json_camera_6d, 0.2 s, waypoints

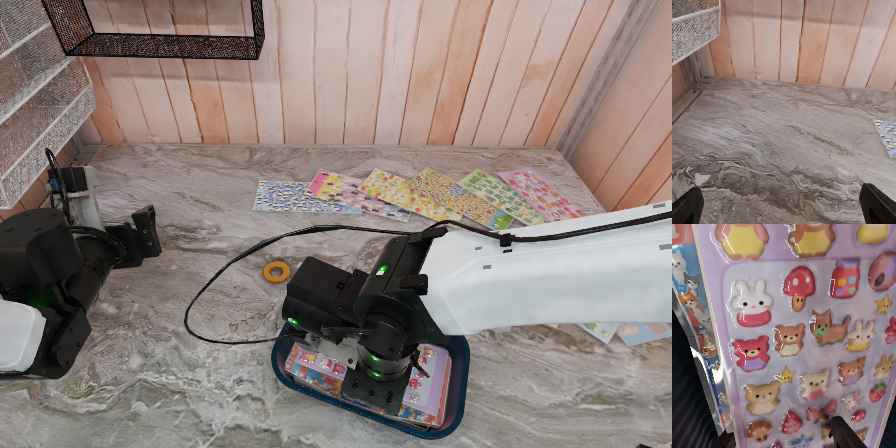R 56 193 508, 4 53 85, 36 -80 48, 51. L -324 -12 579, -12 -55 83, 99 -10 7, 91. Camera 534, 4 -71 -70
{"right": {"position": [0.056, 0.193, 0.508], "rotation": [-0.934, -0.279, 0.225, 0.356, -0.800, 0.483], "gripper": 0.051}, "left": {"position": [-0.324, -0.012, 0.579], "rotation": [-0.045, -0.828, -0.559, 0.992, -0.103, 0.073], "gripper": 0.091}}

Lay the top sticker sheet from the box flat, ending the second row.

{"right": {"position": [0.056, 0.192, 0.509], "rotation": [-0.931, -0.287, 0.224, 0.361, -0.803, 0.473], "gripper": 0.050}, "left": {"position": [-0.323, -0.013, 0.579], "rotation": [-0.045, -0.828, -0.559, 0.992, -0.102, 0.072], "gripper": 0.091}}
